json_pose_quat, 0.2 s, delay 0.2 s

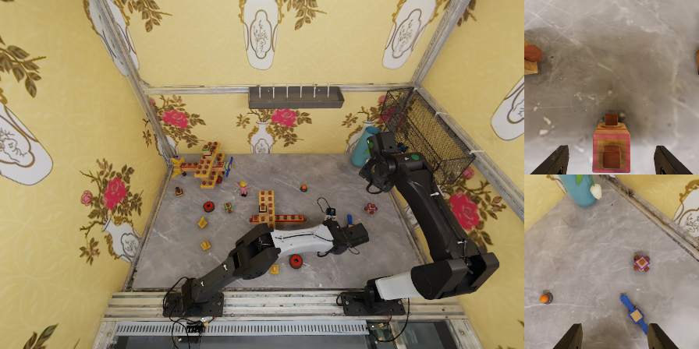R 332 -324 300, 51 -32 -80, -67 -73 -14, 47. L 217 -178 68, 50 -10 -86, -16 -99 1, 64. Camera -141 58 882, 65 1 -76, 0 -100 -2
{"right": {"position": [0.332, -0.324, 0.300], "rotation": [0.050, 0.876, -0.363, 0.314], "gripper": 0.047}, "left": {"position": [0.217, -0.178, 0.068], "rotation": [0.029, 0.962, -0.077, 0.260], "gripper": 0.064}}

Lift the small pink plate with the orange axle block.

{"left": {"position": [0.224, -0.179, 0.041], "rotation": [0.018, 0.964, -0.080, 0.252]}}
